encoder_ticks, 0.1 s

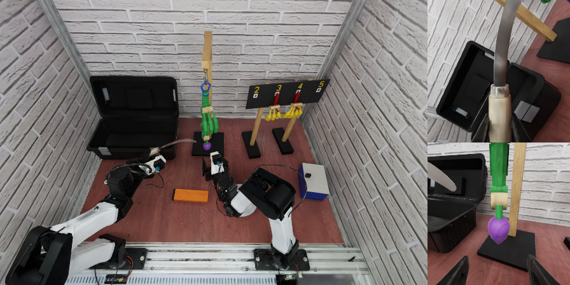R joints 46 113 34 80 28 -1, 373 -37 142, 95 31 1, 31 -95 1, 67. L joints -15 64 18 40 0 60, 349 212 203, 96 -26 -10, -22 -48 -85, 22. Camera -140 -39 904, 62 -1 -79, 0 -100 1
2572,3334,2436,2964,2363,2032,67,1881,2772,2255,2508,2049,2725,22

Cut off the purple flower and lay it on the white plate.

2563,3391,2490,2992,2368,2018,67,1882,2891,2242,2693,2069,2725,0
